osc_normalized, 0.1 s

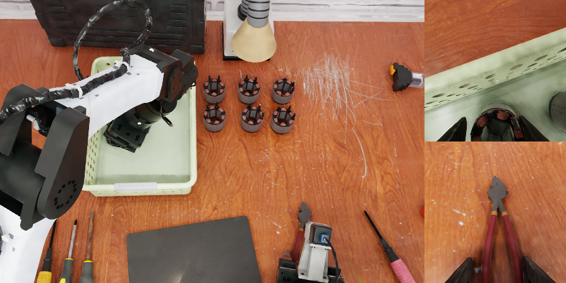R 148 -162 13, 71 -12 -70, -17 -99 0, 52. L 407 189 31, 14 56 -82, 96 -29 -4, 57. Camera 1 10 732, 48 -2 -88, -1 -100 2

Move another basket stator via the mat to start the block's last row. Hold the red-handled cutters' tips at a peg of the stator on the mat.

[0.000, 0.000, 0.000, -0.001, -0.002, -0.005, -0.04, -0.003, 0.001, 0.000, 0.000, 0.000, 0.000, -0.14]
